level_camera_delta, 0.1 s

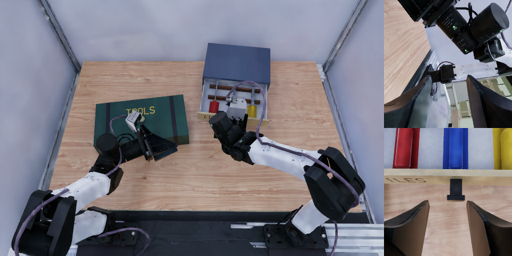R 121 853 520, 10 51 85, 99 2 -13, 49. L -72 765 401, 91 -1 40, 8 -98 -20, 45. Camera 974, -1 85 52, 100 1 0

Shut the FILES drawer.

R508503502500501497499 L500500500500500500501
